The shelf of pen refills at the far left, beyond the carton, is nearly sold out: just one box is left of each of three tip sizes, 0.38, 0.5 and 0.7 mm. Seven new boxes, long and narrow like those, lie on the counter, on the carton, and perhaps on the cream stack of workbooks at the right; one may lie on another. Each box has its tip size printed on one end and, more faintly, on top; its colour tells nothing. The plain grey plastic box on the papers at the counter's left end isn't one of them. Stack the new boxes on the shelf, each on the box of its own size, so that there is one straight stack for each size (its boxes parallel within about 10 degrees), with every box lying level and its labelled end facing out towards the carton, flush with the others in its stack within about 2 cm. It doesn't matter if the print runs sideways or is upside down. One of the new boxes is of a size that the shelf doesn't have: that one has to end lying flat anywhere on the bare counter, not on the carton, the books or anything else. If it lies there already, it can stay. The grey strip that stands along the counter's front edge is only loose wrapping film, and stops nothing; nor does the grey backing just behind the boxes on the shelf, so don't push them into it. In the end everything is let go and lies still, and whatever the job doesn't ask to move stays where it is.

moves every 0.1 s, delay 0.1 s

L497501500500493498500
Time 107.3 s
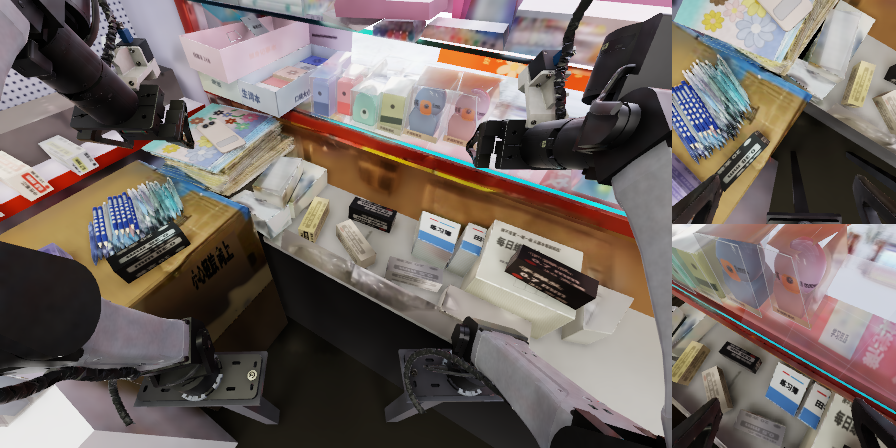C550 R568565346498557582600500503093 L431564342498589546600502502093

L495503500499486496500
L489509499497474492500
L484515498496465490500
L479523497494456488500
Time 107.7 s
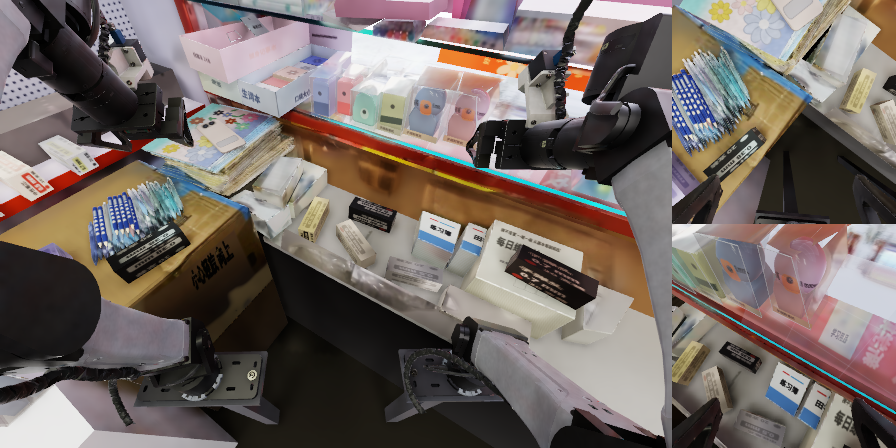C550 R568565346498557582600500503093 L430566342496590544598495519093

L476527497493450487500
L473528496493445488492
L472529496493443489492
L473530493494442490483
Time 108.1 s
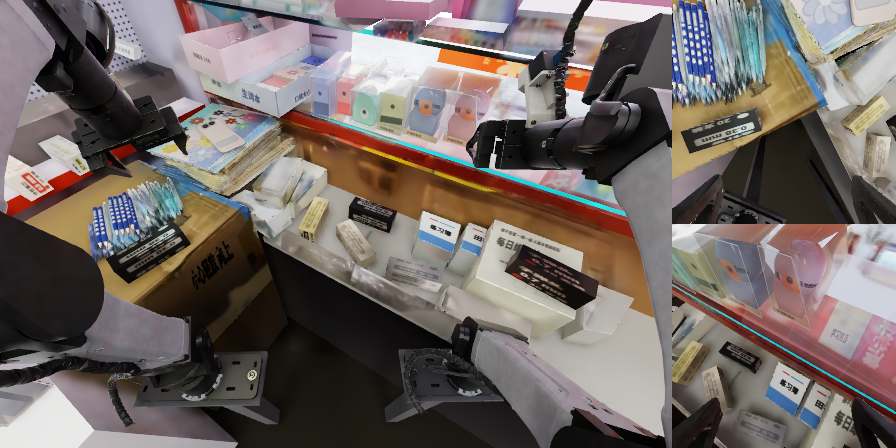C550 R568565346498557582600500503093 L424575341489594531577488563086

L473530491494441492488
L474530490494441494490
L475530489494441495500
L475532487494440497500
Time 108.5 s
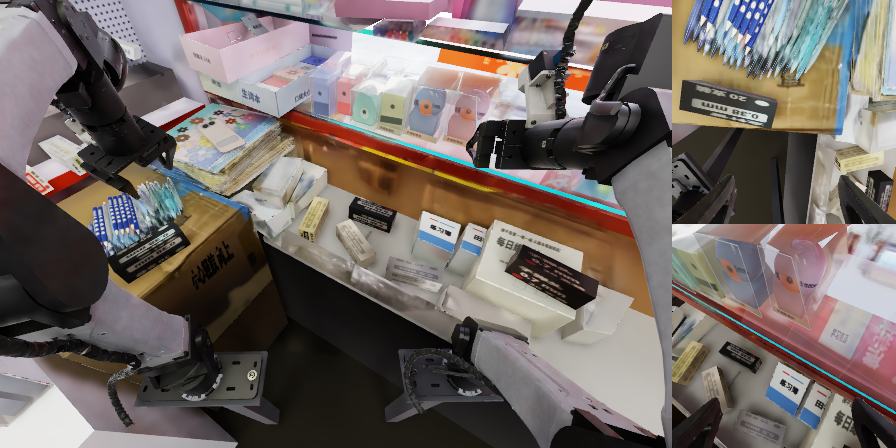C550 R568565346498557582600500503093 L418584339485597517532489594071

L476532485494440499500
L477532483494440501500
L478532482494440502500
L480532480493443503500
